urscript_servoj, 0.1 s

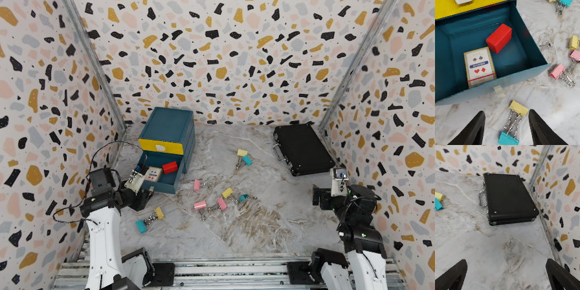R joints -13 27 32 -32 -4 -12, 233 -346 210, 88 -14 -46, -7 -98 16, 89. L joints 24 53 44 -51 32 44, 238 316 170, 62 -31 -72, -47 -88 -1, 49. Camera -147 76 874, 66 -3 -75, -1 -100 3
servoj([-0.2248, 0.4794, 0.5576, -0.5666, -0.0694, -0.2047]) # right
rq_move(0) # right
servoj([0.4258, 0.9187, 0.7714, -0.8893, 0.5614, 0.7657]) # left
rq_move(113) # left

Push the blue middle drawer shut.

servoj([0.3547, 0.8347, 0.6811, -0.7843, 0.3752, 0.5065]) # left
rq_move(112) # left
